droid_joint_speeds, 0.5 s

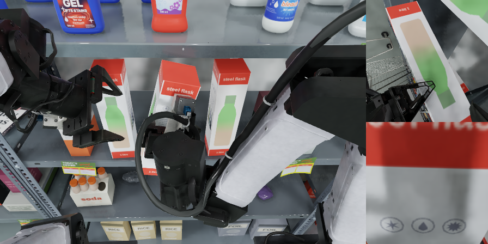R joints 73 104 31 68 69 18, 252 60 -144, 100 8 -3, 7 -97 -24, 68. L joints 10 55 51 -61 39 -86, 220 161 -99, 44 -56 -70, 87 10 48, 91. Camera -127 48 200, 73 -4 -68, -4 -100 2

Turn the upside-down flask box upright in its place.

[-0.01, 0.10, 0.06, 0.03, 0.05, -0.14, 0.42, -0.63, -0.61, -0.46, 0.63, -0.92, -0.22, 0.00]
